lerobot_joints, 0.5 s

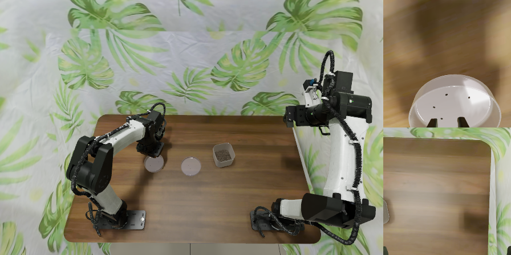R joints -12 78 98 -83 -7 -12, 282 -351 307, 47 2 -88, 3 -100 -1, 94. L joints -23 97 62 -55 0 -2, 266 198 49, 0 0 -100, -35 -94 0, 16. Camera -143 8 919, 54 2 -84, 1 -100 -2
{"right_j1.pos": -12.4, "right_j2.pos": 77.8, "right_j3.pos": 98.2, "right_j4.pos": -82.8, "right_j5.pos": -7.1, "right_j6.pos": -12.0, "right_grip.pos": 100, "left_j1.pos": -22.7, "left_j2.pos": 97.5, "left_j3.pos": 62.3, "left_j4.pos": -55.1, "left_j5.pos": 0.2, "left_j6.pos": -2.3, "left_grip.pos": 17}

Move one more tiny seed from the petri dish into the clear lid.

{"right_j1.pos": -12.4, "right_j2.pos": 77.8, "right_j3.pos": 98.2, "right_j4.pos": -82.8, "right_j5.pos": -7.1, "right_j6.pos": -12.0, "right_grip.pos": 100, "left_j1.pos": -22.8, "left_j2.pos": 99.6, "left_j3.pos": 59.8, "left_j4.pos": -51.0, "left_j5.pos": 0.1, "left_j6.pos": -6.9, "left_grip.pos": 18}
